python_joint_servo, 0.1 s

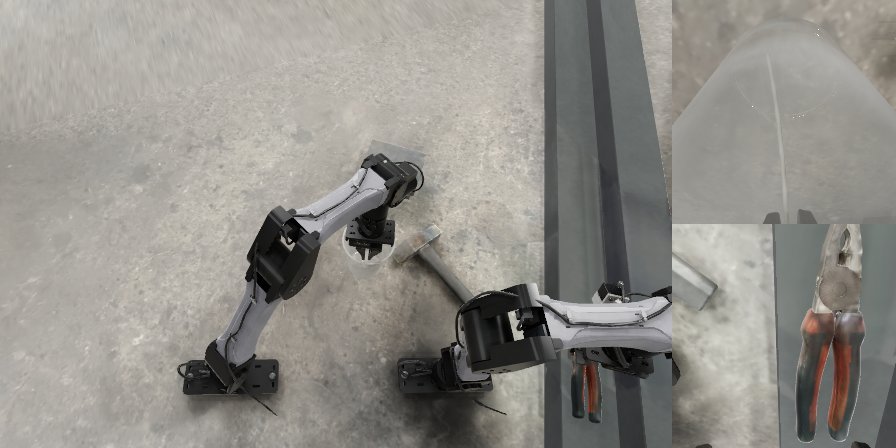R joints -88 79 75 -83 2 -74, 6 -461 184, -2 -5 -100, -25 -97 5, 64. L joints -46 127 115 -88 9 -37, 250 -66 103, -24 4 -97, -14 -99 0, 10. Camera -123 17 952, 47 -1 -88, -1 -100 1
right.servo_j([-1.543, 1.373, 1.301, -1.441, 0.029, -1.284])
right.gripper.move(0.064)
left.servo_j([-0.810, 2.219, 2.003, -1.539, 0.163, -0.650])
left.gripper.move(0.010)

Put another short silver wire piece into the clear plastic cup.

right.servo_j([-1.530, 1.353, 1.322, -1.477, 0.034, -1.264])
left.servo_j([-0.838, 2.037, 1.946, -1.514, 0.042, -0.728])
left.gripper.move(0.008)
